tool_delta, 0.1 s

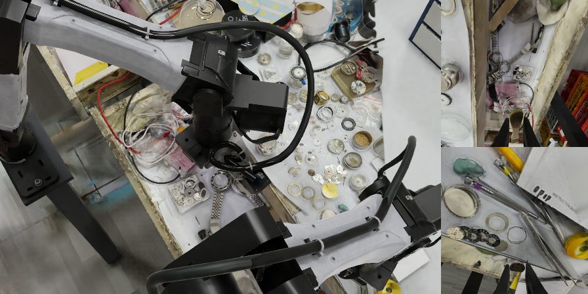R 198 787 172, -1 100 0, 82 1 -57, 16. L -12 744 345, -1 100 0, -75 -1 -66, 13. Camera 823, 0 90 44, 100 0 0

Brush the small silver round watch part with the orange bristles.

R501502504499499501496 L520518519503504529494
